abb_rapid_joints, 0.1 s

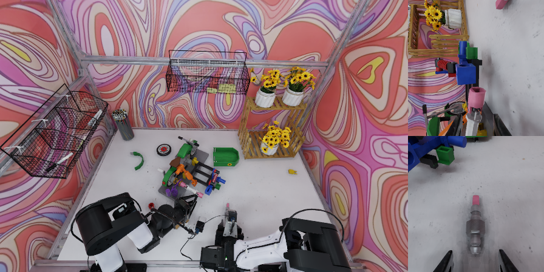R joints 83 96 35 -28 60 89, 170 -102 33, 86 -9 -50, -11 -99 -1, 44. L joints -50 101 12 75 -8 85, 254 40 66, 72 -64 -25, -23 12 -97, 29. Camera -90 15 818, 70 -1 -72, 0 -100 2
T_ROB_R: MoveAbsJ [83.4,95.7,35.0,-28.4,59.7,89.3], vmax, fine, tool0;
T_ROB_R: g_MoveTo 43.5;
T_ROB_L: MoveAbsJ [-50.4,101.1,11.7,74.9,-7.9,84.5], vmax, fine, tool0;
T_ROB_L: g_MoveTo 29.4;

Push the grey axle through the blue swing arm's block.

T_ROB_R: MoveAbsJ [83.4,95.7,35.0,-28.4,59.9,89.3], vmax, fine, tool0;
T_ROB_R: g_MoveTo 44.3;
T_ROB_L: g_MoveTo 31.5;
